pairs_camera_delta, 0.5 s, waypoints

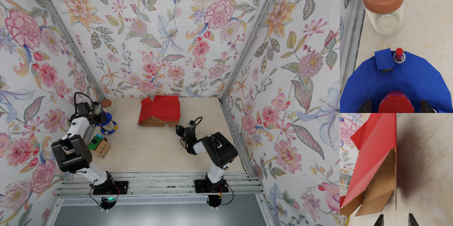R 65 109 948, -40 -45 80, 62 51 60, 27. L -502 37 914, -5 0 100, 100 -7 5, 53. Camera 881, 0 -63 -78

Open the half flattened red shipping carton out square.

R: position x=+0 y=-1 z=-2 rotation rx=+0.4 ry=-0.2 rz=+0.9 grip=-1 | L: position x=+0 y=-21 z=-42 rotation rx=+0.1 ry=+0.1 rz=-0.6 grip=+1
